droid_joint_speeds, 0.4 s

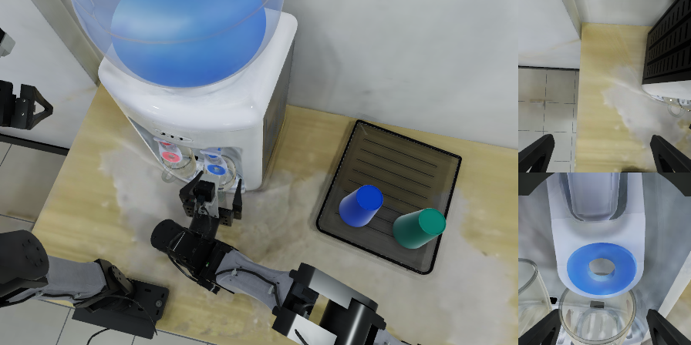R joints 76 136 87 18 74 30, 279 154 89, 99 -1 -15, -1 -100 0, 86. L joints 41 91 110 -88 18 36, 272 485 296, 44 -1 -90, 3 -100 2, 92. Camera 58 14 806, 34 8 -94, 22 -97 0

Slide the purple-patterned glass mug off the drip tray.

[-0.05, 0.05, 0.03, 0.12, -0.04, -0.10, 0.07, 0.00, 0.00, 0.00, 0.00, 0.00, 0.00, 0.00]
